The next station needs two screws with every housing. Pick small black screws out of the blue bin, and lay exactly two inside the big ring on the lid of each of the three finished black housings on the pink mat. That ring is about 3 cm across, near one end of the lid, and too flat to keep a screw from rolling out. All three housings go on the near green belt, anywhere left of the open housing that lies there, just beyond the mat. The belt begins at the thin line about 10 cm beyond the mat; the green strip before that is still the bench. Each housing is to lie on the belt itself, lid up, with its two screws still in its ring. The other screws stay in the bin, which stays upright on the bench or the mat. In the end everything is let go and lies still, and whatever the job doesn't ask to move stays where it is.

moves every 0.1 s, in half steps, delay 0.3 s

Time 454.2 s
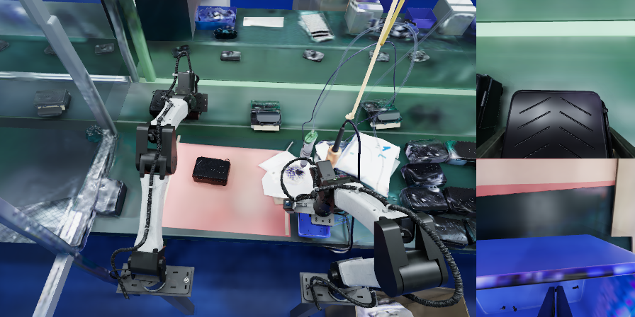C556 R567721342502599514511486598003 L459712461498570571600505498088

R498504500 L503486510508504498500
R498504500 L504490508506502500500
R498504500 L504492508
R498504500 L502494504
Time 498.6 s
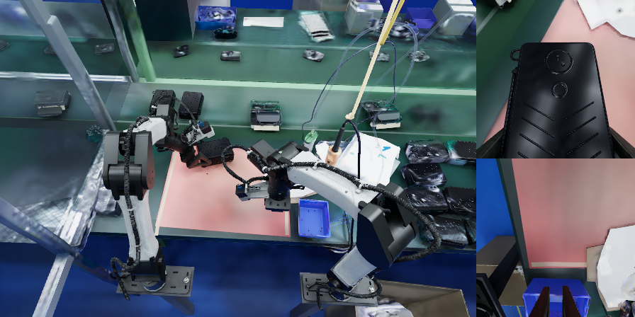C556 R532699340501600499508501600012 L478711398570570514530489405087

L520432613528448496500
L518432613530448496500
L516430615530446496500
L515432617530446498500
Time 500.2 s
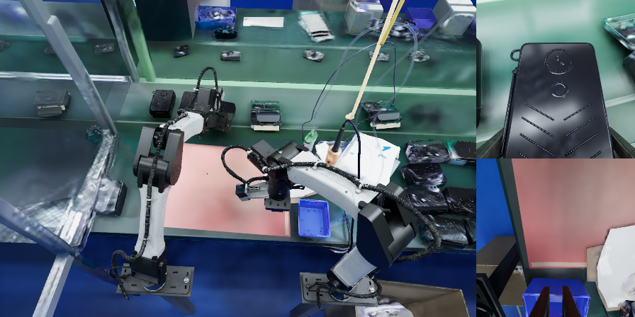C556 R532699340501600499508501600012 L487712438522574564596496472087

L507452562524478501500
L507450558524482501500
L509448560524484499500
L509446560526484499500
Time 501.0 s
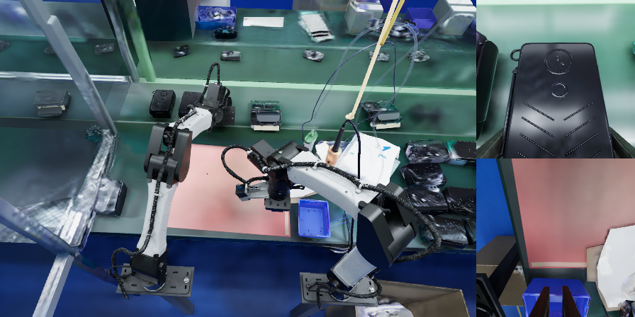C556 R532699340501600499508501600012 L487713445508573568600498491087

L508446542524496501500
L508446544524498501500
L508448544524498501500
L510450539522498499500
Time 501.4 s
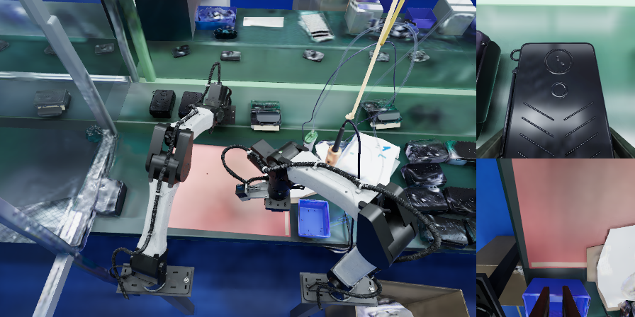C556 R532699340501600499508501600012 L487714446506573568600498494087

L508458532520500499500
L507468524516500497500
L505482516510500499500
L503488510
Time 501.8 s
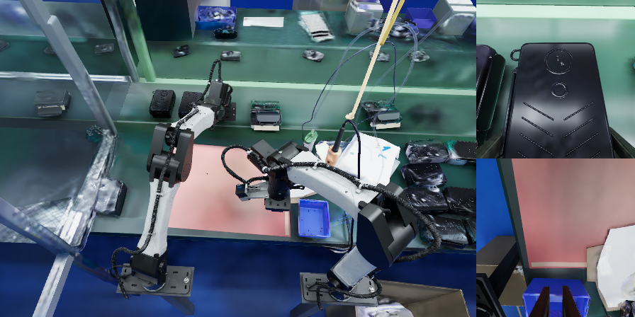C556 R532699340501600499508501600012 L487710449504570571600499495087

L502494506
hold
hold
hold
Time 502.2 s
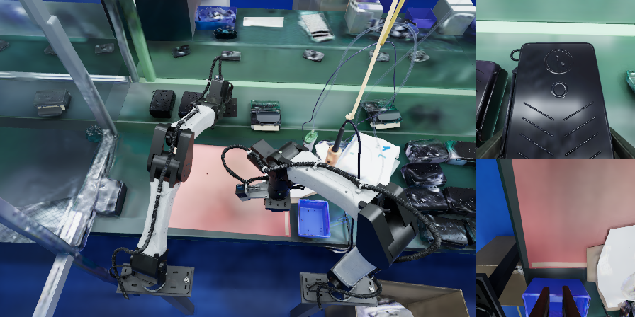C556 R532699340501600499508501600012 L488707451504566575600498496087

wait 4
L500514498
L500526498
L500534498
L498540496
L498538492
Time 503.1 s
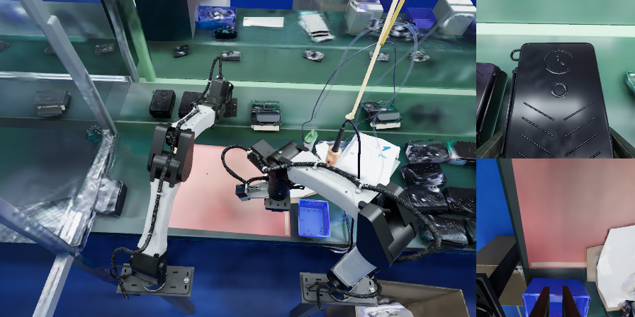C556 R532699340501600499508501600012 L488707452504566575600499495087

L497540490
L495544488
L495546486494500500500
L495550484494500500500
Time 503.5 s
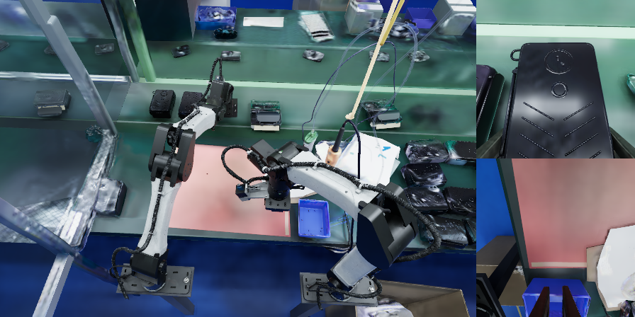C556 R532699340501600499508501600012 L488709453505564577600498495087

L495550484492500500500
L495544486494500500500
L495536486494500500500
L495532486
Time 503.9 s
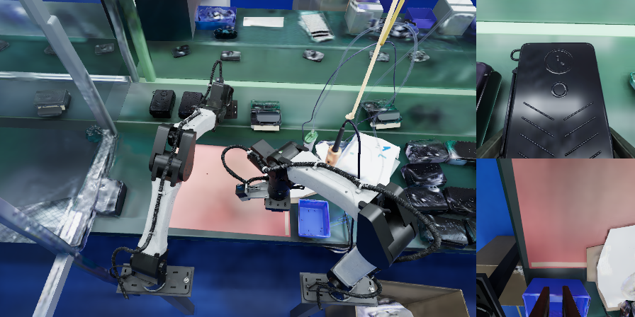C556 R532699340501600499508501600012 L488711453505564577600498495087

L495528486494500500500
L495530484494500500500
L495530484492500500500
L495526486494500500500
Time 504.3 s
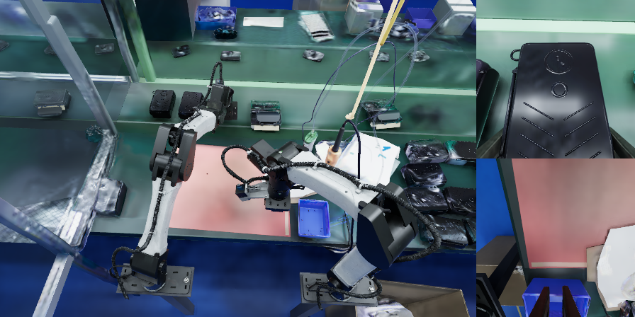C556 R532699340501600499508501600012 L488712453505564577600498495087

L498512492
L498506496
L498502496
L500504496
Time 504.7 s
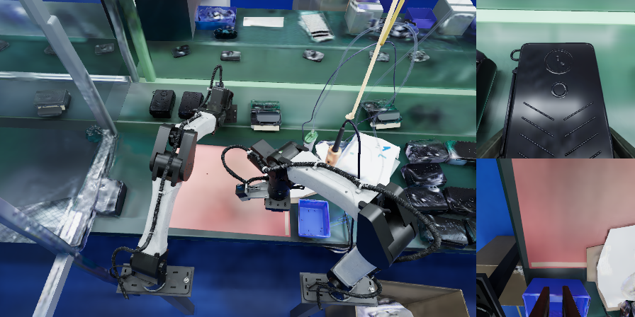C556 R532699340501600499508501600012 L488716452504565576600499495087

L500504496
L498502496
L500504496
L500504496
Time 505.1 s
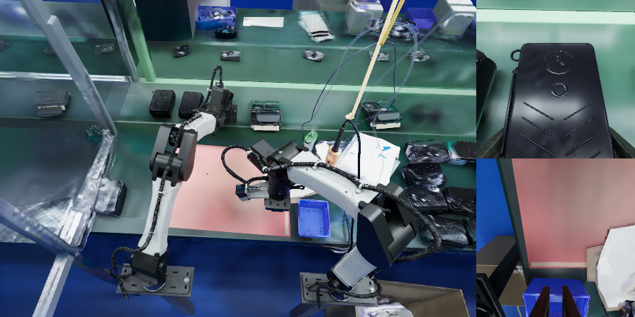C556 R532699340501600499508501600012 L488716452504565576600499495087

L500504496
L498502496
L498504496
L500504496
L500502496496502500514
L500502496498502500507
L500502496498502500505
hold
L502492502
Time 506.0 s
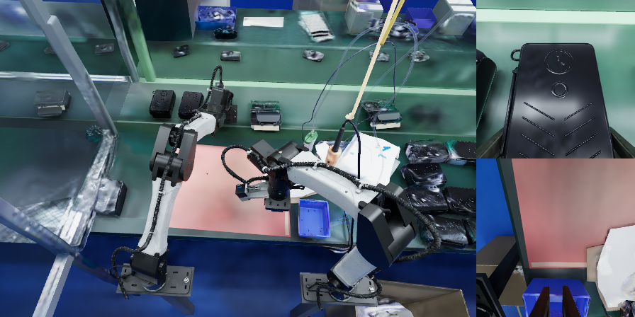C556 R532699340501600499508501600012 L488716451505565576600499495091

L502492502
L502476504502500500500
L502460506506500500500
L500442508510500497500
L501422510512500497500
L501404510516500495500
L503388510518500495500
L504394496514500497500
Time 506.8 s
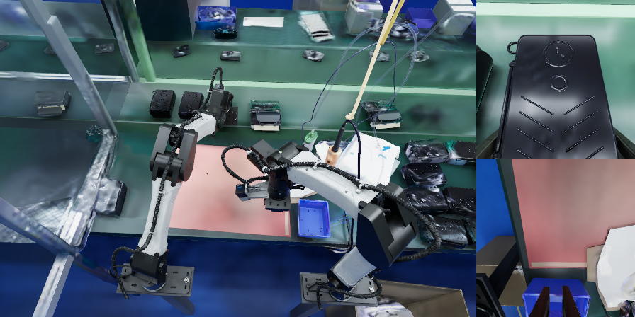C556 R532699340501600499508501600012 L488717451505566575600498495093

L501414482508500500500
L499440480
L496460472498498502500
L498474470494500502500
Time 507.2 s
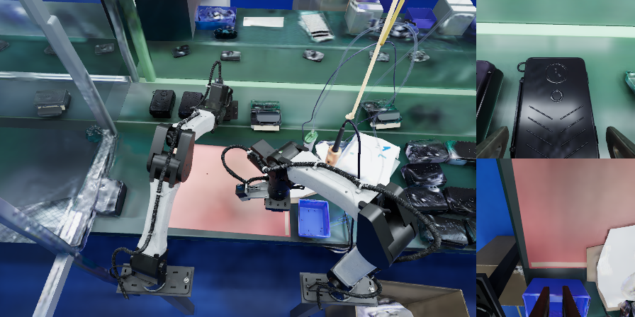C556 R532699340501600499508501600012 L488708451506562578600497495093

L498476466494500502500
L500468470496500502500
L503462474
L505460480500500500500
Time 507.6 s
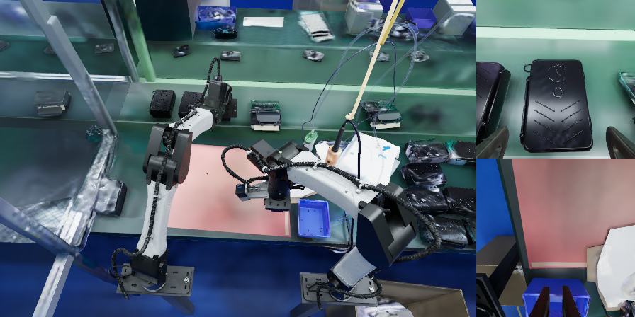C556 R532699340501600499508501600012 L487705448506563577600497494093

L503464480500498500500
L501466478498498502500
L501468478
L501470482
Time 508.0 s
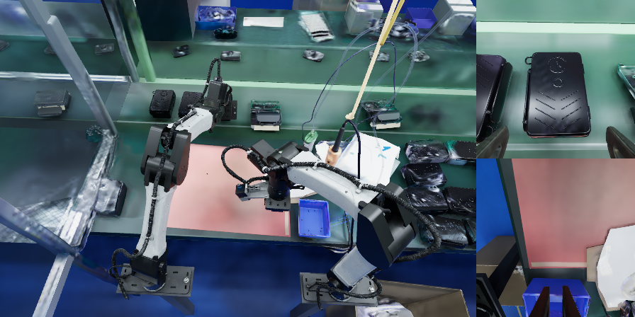C556 R532699340501600499508501600012 L487704445506565576600498494093

L499470488
L499472490
L498472492
L498472492
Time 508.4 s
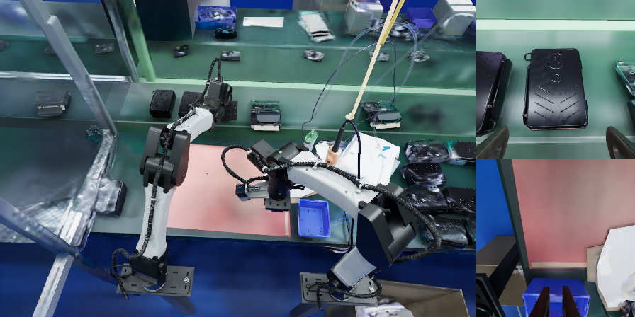C556 R532699340501600499508501600012 L488703444506567574600499493093

L500472494
L498480498
L496494500
L496504500
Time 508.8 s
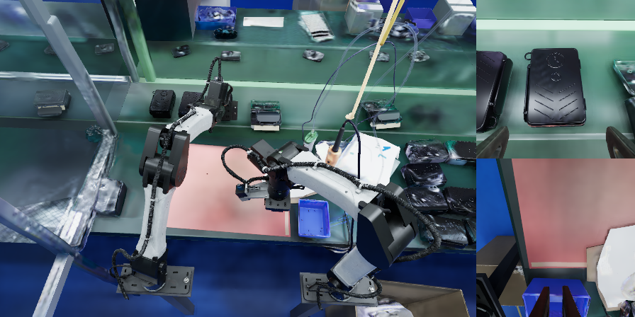C556 R532699340501600499508501600012 L488701443506567574600498493093

L496506500
L498506500
L500504500
L500504502
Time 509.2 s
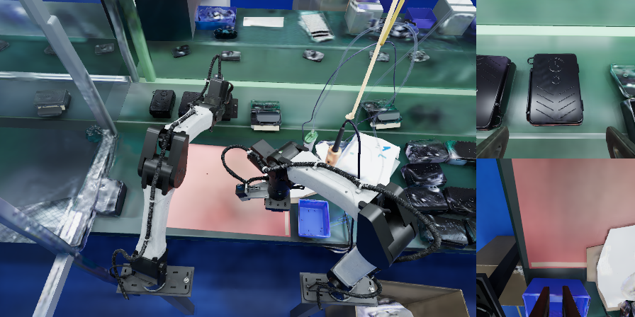C556 R532699340501600499508501600012 L488699443505565575600499494093

L500504502
L500504500
L500504502
L500504502
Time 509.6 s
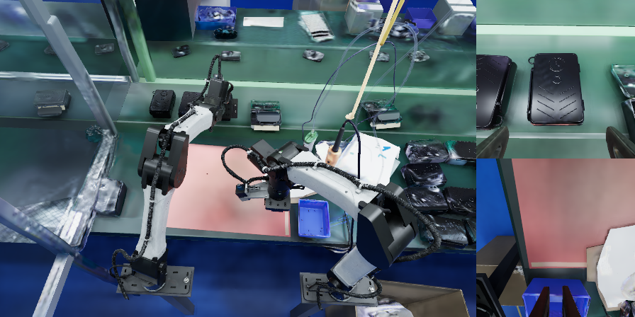C556 R532699340501600499508501600012 L488699443505566575600499495093

L500504500
L500504500
L500504502
hold
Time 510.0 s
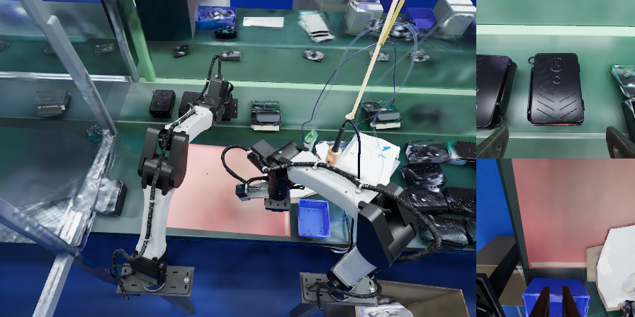C556 R532699340501600499508501600012 L488699443505566575600499495093

hold
hold
hold
hold
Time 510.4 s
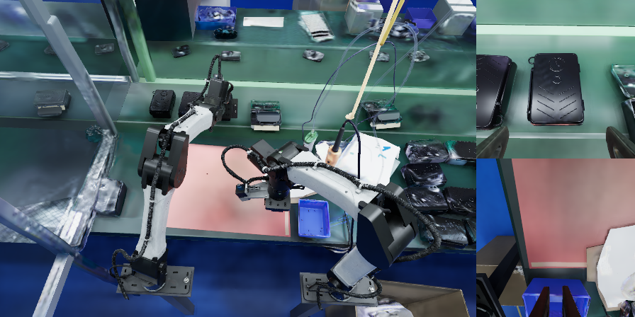C556 R532699340501600499508501600012 L488699443505566575600499495093

done
